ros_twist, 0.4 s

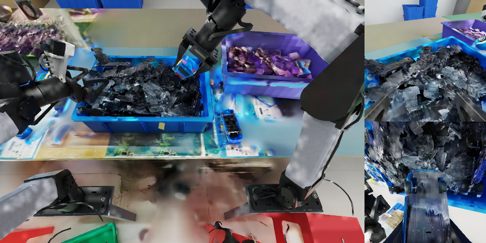R 302 -15 231, -8 56 -83, -34 -80 -50, 50. L 307 251 201, 77 -57 -30, -57 -82 7, 91. Camera -84 0 556, 54 -2 -84, -1 -100 1

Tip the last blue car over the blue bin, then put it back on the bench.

right_twist: {linear: {x: 0.019, y: 0.069, z: 0.020}, angular: {x: 0.33, y: 0.60, z: -0.19}}
right_gripper: {position: 0.007}
left_twist: {linear: {x: -0.010, y: -0.075, z: 0.009}, angular: {x: 0.06, y: -0.21, z: -0.36}}
left_gripper: {position: 0.092}
